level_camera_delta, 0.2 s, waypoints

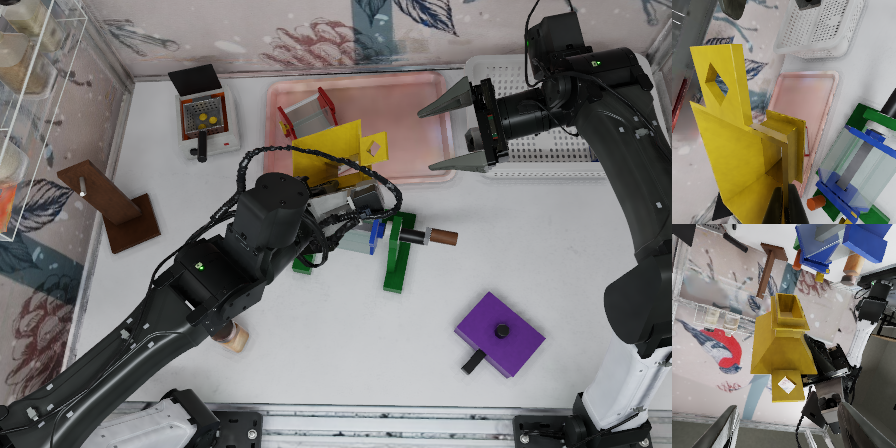R 83 584 377, -95 29 -8, 18 33 -93, 69. L -57 619 325, 42 51 75, 34 68 -65, 2. Camera 905, -8 91 40, 100 8 0

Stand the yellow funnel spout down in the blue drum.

R500505504498499500501 L479510498493497531498
